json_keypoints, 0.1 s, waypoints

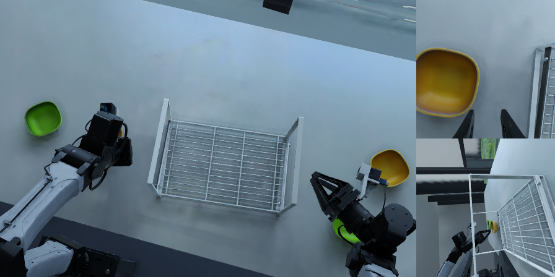R 315 -205 157, 58 80 -16, -9 -13 -99, 32. L 298 275 76, 44 1 -90, 23 -97 11, 32. Camera 59 -15 1057, 31 8 -95, 25 -97 0
{"right": {"points": [245.3, -300.4, 176.0, 317.6, -201.3, 183.1, 312.8, -208.0, 131.3]}, "left": {"points": [245.3, 274.3, 184.1, 303.9, 249.7, 79.0, 291.8, 300.3, 73.4]}}

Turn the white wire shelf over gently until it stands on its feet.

{"right": {"points": [254.7, -301.7, 175.7, 313.4, -195.8, 196.9, 312.9, -198.3, 143.5]}, "left": {"points": [244.3, 277.0, 194.6, 313.8, 233.9, 102.9, 300.8, 282.8, 85.6]}}
